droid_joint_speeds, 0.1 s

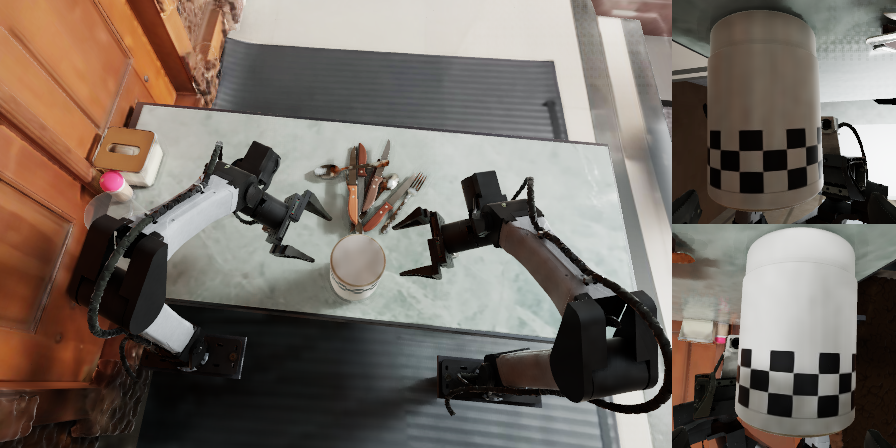R joints 14 88 54 -48 -60 97, 225 -102 142, -15 86 -49, -98 -20 -4, 93. L joints -20 96 60 -45 60 -98, 237 68 135, -23 -84 -50, 96 -28 4, 92. Camera -33 17 897, 37 2 -93, 9 -100 1

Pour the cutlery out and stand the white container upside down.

[0.00, 0.01, -0.01, 0.00, -0.01, 0.00, 0.00, 0.00, 0.00, -0.02, 0.00, -0.02, -0.01, 0.00]
